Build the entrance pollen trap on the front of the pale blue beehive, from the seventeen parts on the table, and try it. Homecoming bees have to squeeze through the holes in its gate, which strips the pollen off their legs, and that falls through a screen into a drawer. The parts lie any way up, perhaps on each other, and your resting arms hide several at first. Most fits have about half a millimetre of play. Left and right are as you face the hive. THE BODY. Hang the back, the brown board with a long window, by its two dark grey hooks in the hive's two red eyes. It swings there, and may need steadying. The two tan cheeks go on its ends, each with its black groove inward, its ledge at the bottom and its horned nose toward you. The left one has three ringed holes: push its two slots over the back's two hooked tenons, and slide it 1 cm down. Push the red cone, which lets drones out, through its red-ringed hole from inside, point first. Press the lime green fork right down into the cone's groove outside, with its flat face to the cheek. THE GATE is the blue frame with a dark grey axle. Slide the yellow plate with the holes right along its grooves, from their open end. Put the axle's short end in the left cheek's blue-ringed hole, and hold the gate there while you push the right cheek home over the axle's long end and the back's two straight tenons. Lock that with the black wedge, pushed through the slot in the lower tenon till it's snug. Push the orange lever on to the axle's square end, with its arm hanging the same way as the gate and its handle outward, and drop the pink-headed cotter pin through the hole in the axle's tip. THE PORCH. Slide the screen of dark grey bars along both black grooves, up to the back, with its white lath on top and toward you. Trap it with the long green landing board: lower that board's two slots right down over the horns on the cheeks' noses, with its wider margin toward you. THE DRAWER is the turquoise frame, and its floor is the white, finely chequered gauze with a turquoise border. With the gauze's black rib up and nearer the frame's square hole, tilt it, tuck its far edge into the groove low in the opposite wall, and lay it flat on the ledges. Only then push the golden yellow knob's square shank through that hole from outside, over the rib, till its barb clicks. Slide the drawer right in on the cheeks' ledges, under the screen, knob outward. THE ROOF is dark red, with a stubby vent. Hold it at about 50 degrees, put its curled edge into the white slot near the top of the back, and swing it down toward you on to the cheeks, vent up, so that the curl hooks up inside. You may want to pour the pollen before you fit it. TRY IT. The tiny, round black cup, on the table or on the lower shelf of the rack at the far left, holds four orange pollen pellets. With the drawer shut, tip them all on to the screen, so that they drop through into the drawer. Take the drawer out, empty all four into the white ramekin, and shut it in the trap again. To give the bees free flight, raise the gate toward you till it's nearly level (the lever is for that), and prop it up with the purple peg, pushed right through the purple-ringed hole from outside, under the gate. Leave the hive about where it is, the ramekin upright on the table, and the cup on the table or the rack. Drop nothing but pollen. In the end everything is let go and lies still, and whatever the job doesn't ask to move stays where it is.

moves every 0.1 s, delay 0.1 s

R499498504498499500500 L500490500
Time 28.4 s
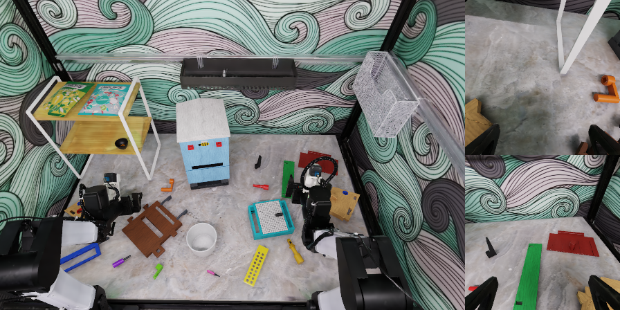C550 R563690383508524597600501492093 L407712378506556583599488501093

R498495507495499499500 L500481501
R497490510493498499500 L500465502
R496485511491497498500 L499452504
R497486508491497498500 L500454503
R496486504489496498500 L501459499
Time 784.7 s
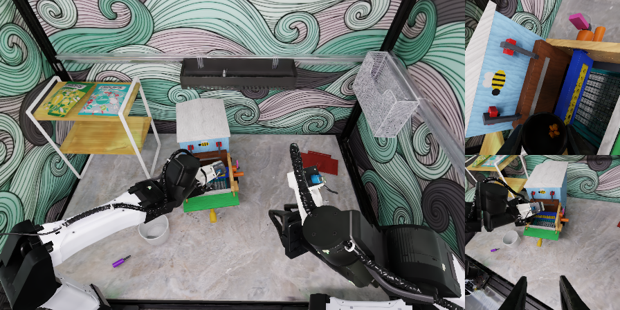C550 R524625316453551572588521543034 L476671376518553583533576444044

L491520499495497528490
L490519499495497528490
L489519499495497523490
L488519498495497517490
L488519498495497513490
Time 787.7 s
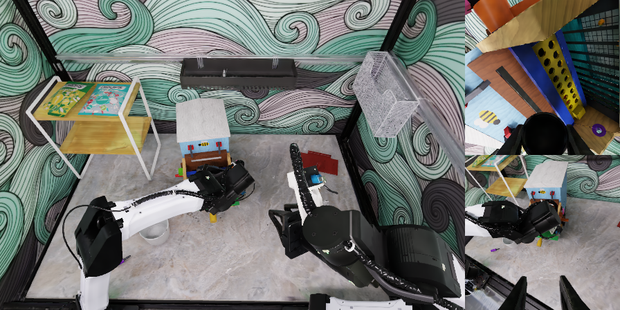C550 R524625316453551572588521543034 L478676377466546582459571443044

L493501497500499521490
L492501497500499518490
L491501497499499513490
L492500498499499509490
L493500498499499505490
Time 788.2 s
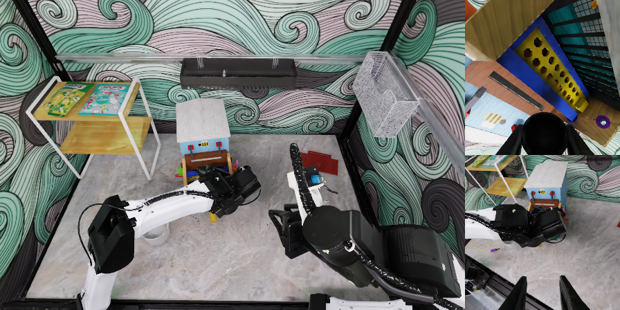C550 R524625316453551572588521543034 L478676376459540582449565443044

L493502498499499502490
L492502498499499495490
L492502498499499487490
L492502497499500479490
L492498498500500472490
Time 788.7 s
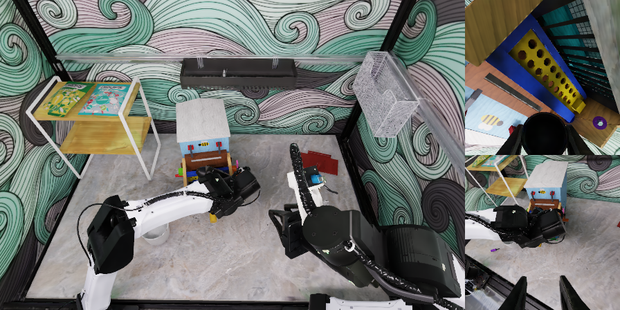C550 R524625316453551572588521543034 L477678375461543582451566442044

L493494500501499468490
L496495502501499466490
L499499502500500466490
L500501501500500466490
L501501501500501465490
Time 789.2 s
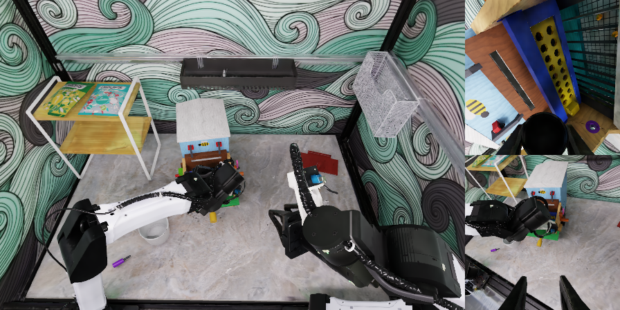C550 R524625316453551572588521543034 L474676375475553581476578442044

L502499501500501465490
L503497501500501464490
L504495501501501464490
L505495501501501463490
L506495501501501463490
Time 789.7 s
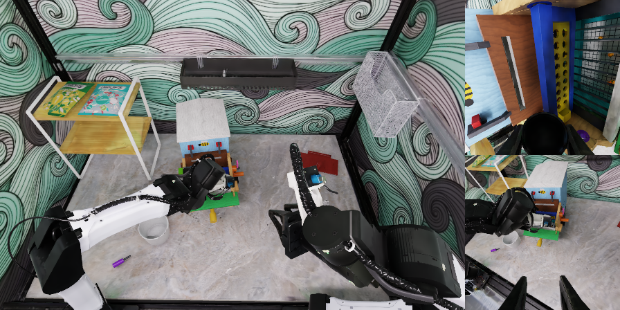C550 R524625316453551572588521543034 L471677375494559580503581441044

L507494501501502463490
L508493501502502463490
L508491501502502463490
L509490501503502462490
L510489502503502462490
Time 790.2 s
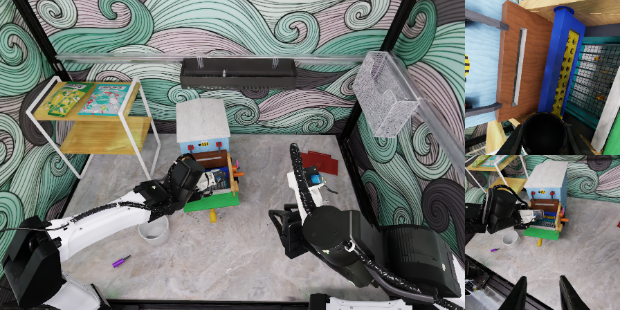C550 R524625316453551572588521543034 L470678375513559580532574440044

L510489501503503463490
L509489501503503463490
L509490501503503463490
L508490501502503463490
L507491500502503464490
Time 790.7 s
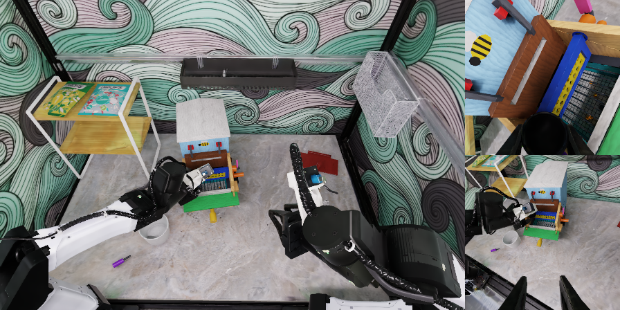C550 R524625316453551572588521543034 L471678375533549581557558442044

L505491499502503465490
L504490499502502465490
L504487499503502469490
L503486499503502473490
L503486500503502480490
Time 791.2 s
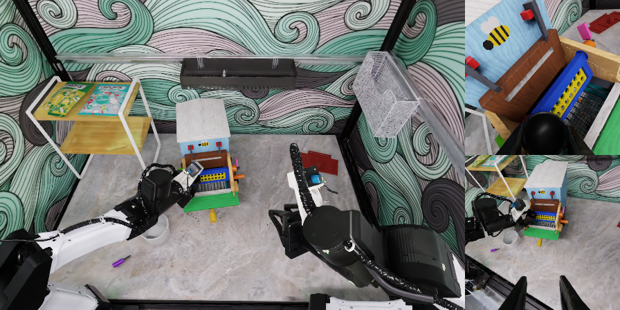C550 R524625316453551572588521543034 L471679374546537580573535442044

L502486500503502486490
L502486500504502490490
L502487500504503492490
L502488499504503493490
L502488499504503493490
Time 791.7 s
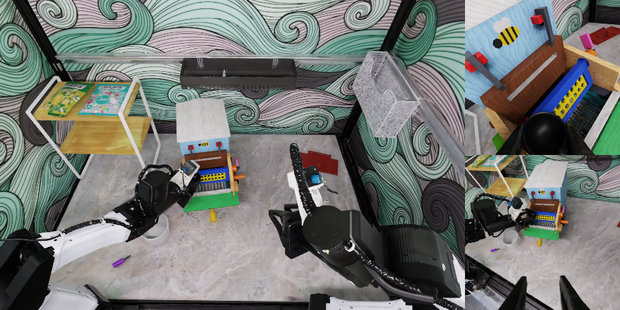C550 R524625316453551572588521543034 L471679375548535581576530442044

L502489499504502494490
L502489499504502496490
L502489500503501497490
L502491500502501498490
L501496500
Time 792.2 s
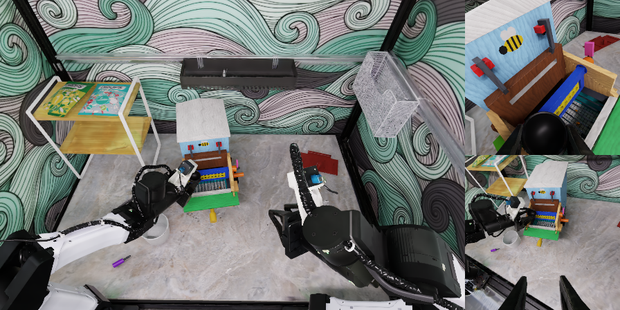C550 R524625316453551572588521543034 L471676375551530581576528442044

hold
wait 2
L498498501500499500490
L497495502500499498490
L494491503501498496490
L492487504501498495490
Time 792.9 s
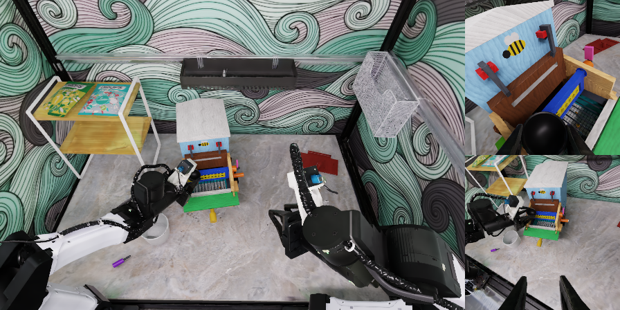C550 R524625316453551572588521543034 L471675375551529581577527442044

L491484504501498493490
L491482504501498493490
L490479504501497491490
L489476505502497490490
L485470505502497487490
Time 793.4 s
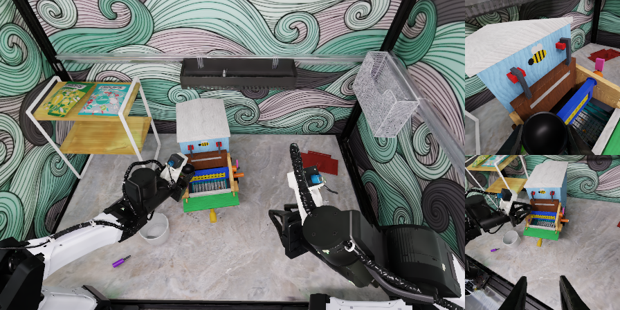C550 R524625316453551572588521543034 L466669377549524584582521446044

L482465506503496485490
L478461506504496484490
L477458506505496483490
L472470510504494486490
L468481514503492489490
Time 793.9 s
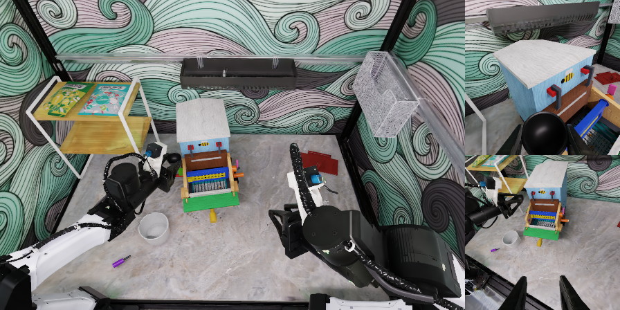C550 R524625316453551572588521543034 L455658379545512588588507454044

L466496517502491493490
L465507518500490496490
L472513515499492498490
L471522514497492500490
L468525514497492500490
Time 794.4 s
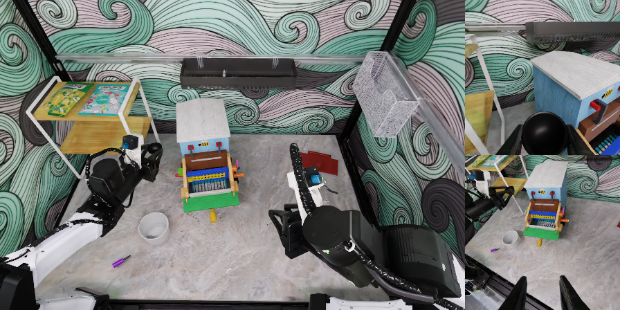C550 R524625316453551572588521543034 L439657386532507595595502468044

L465525514497491500490
L463525513498490500490
L464524511498490500490
L469521508498492500490
L467520507498491500490
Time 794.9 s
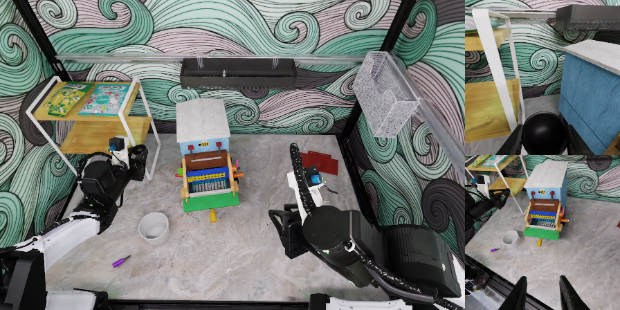C550 R524625316453551572588521543034 L425664390519509598598501481044

L465520506498491500490
L473519505498493500490
L471521503498492500490
L469522502498492500490
L473519502498493500490
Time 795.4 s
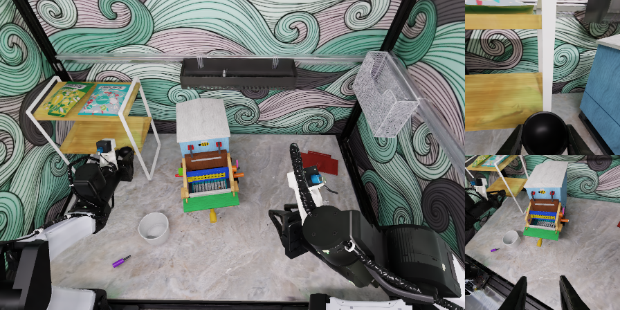C550 R524625316453551572588521543034 L412668392507510599600501493044

L475519503498493500490
L478517504498494500490
L483516508498496500490
L489515512498497500490
L497511517
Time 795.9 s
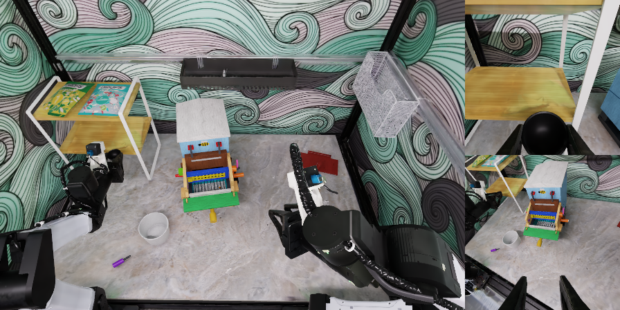C550 R524625316453551572588521543034 L402674393499512599600500501044

L499505521
L500498526
L500497527
L501499528
L501501526
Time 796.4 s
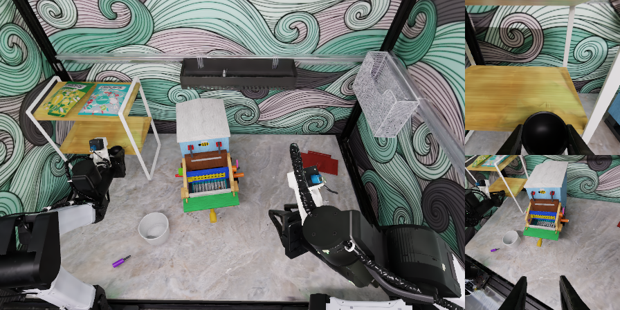C550 R524625316453551572588521543034 L402675401499512599600500501044

L501502520
L502502517
L502503515
L502504516
L502504515
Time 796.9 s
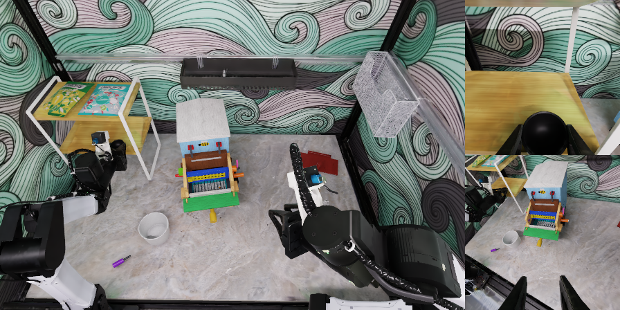C550 R524625316453551572588521543034 L401674407500511599600500500044

L503505511
L503507511
L503509511
L503510510
L503508508
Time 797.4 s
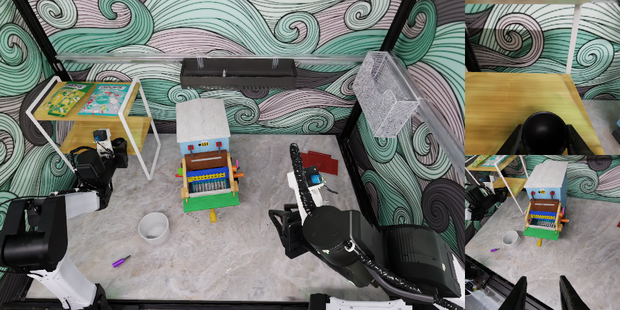C550 R524625316453551572588521543034 L401676410500512599600500500044

L503505506
L502503506
L502503505
L502504505
L503504505
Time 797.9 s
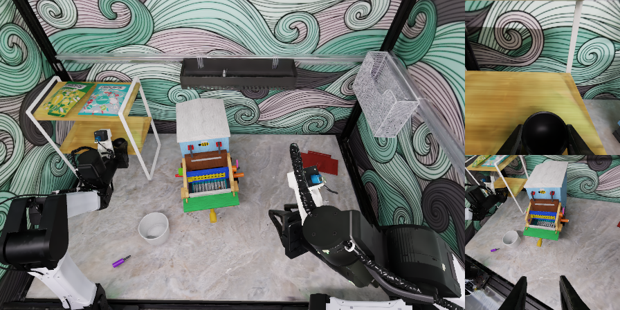C550 R524625316453551572588521543034 L401676410500512599600500500044

L502503505
L501501503
hold
hold
hold
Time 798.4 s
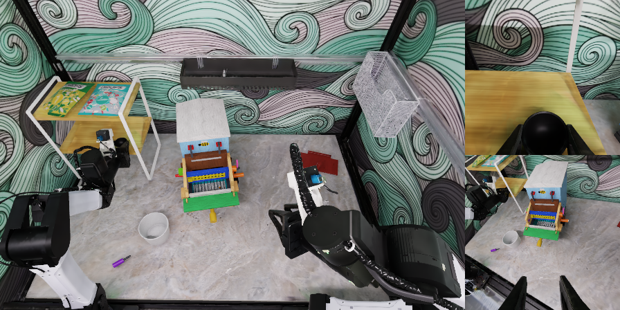C550 R524625316453551572588521543034 L402677411499512599600500501044

L500500500500500500515
L500500500500500500515
L500500500500500500514
hold
L501502500
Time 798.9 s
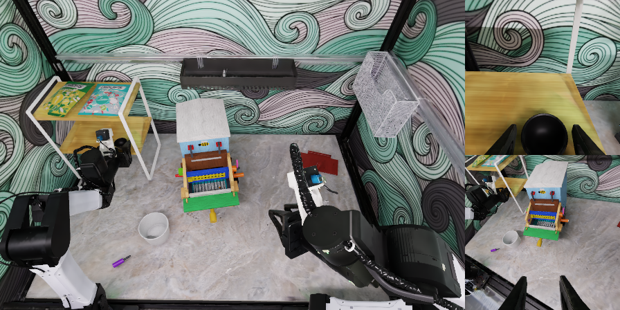C550 R524625316453551572588521543034 L402677411499511599600500501058

L500502500
L501502500
L501502500
L501502500
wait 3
L500501494
L500501489
L500501479
L500500472
L500494474
L499489478
L499491480
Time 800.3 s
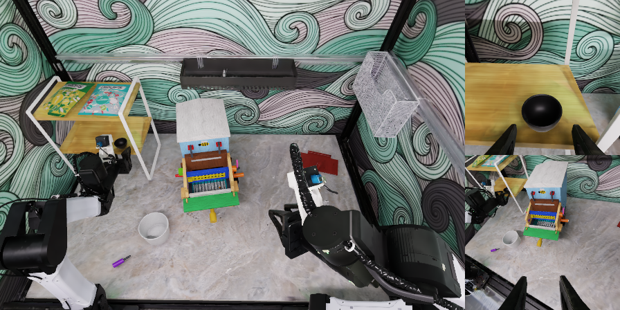C550 R524625316453551572588521543034 L403678404499513599600500501058

L499495480
L499495481
L499495484
L498494485
L498494485
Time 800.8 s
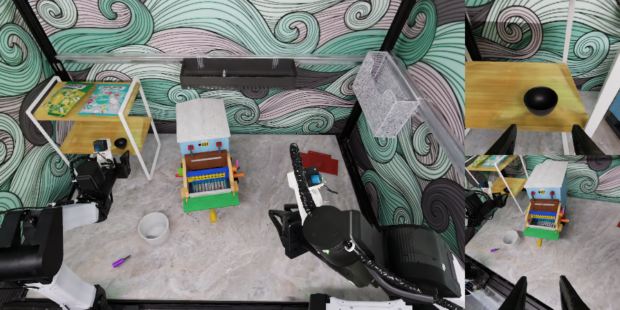C550 R524625316453551572588521543034 L403678400499513599600500501058

L498494484
L498495486
L498496489
L497497492
L497497493
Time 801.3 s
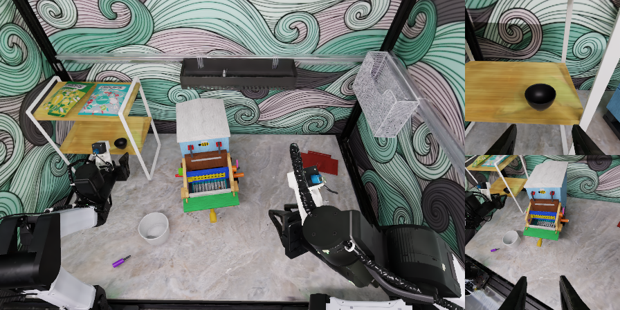C550 R524625316453551572588521543034 L403677398499513599600500501058

L497496493
L497496493
L498496494
L500497497
L501499499
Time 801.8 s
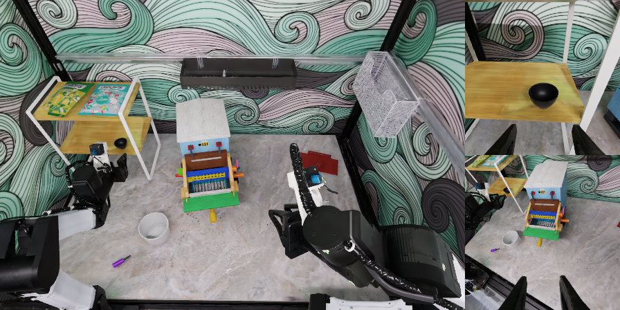C550 R524625316453551572588521543034 L402676396499512599600500501058

hold
hold
hold
hold
R492505504500501497512
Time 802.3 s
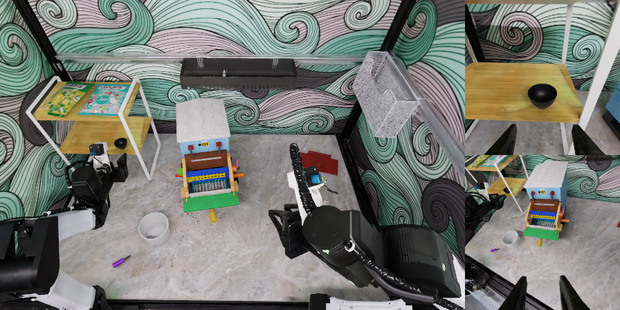C550 R524625316453551572588521543034 L402676396499512599600500501058

R484510508500503494512
R473518513501505489507
R465524518502507487500
R465524519502508487500
R467523518503508488500
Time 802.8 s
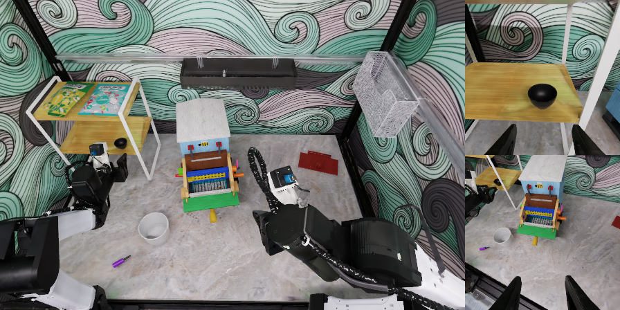C550 R515633320464558573592507539045 L402676396499512599600500501058

R470522518505508490500
R472523517505508490500
R474525516506508489500
R474526515507508489500
R475529515507507488500
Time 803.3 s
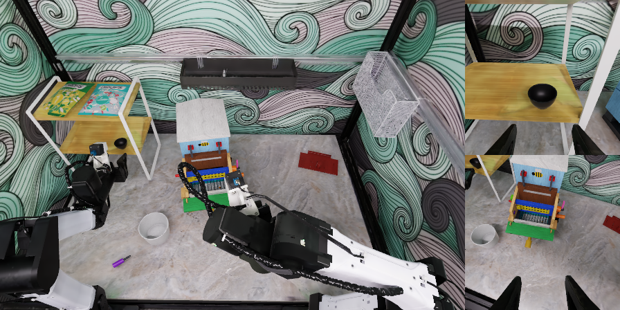C550 R502644326480562576594490532045 L402676396499512599600500501058

R477531514507507487500
R479531514508507487500
R480532513508506487500
R483534511509505486500
R484535511510505486500
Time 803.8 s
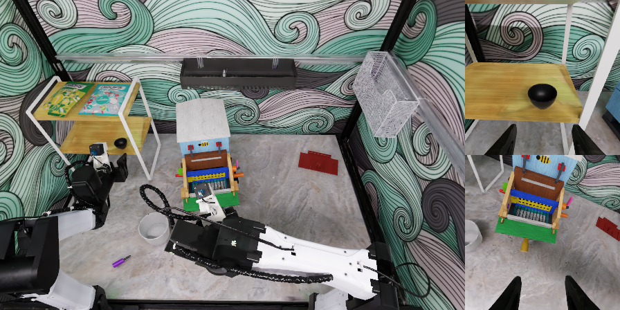C550 R492659331496560580592472526045 L402676396499512599600500501058

R486535510510505485500
R487536509510504485500
R490537508511503484500
R492537507511503484500
R494537507512502484500
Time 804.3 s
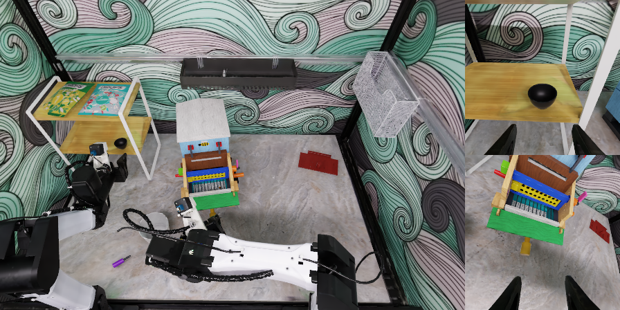C550 R485676334509554584586454521045 L402676396499512599600500501058

R495538506512502484500
R497536505512501484500
R499523503510500488500
R502518503510500489500
R504514503509500490500
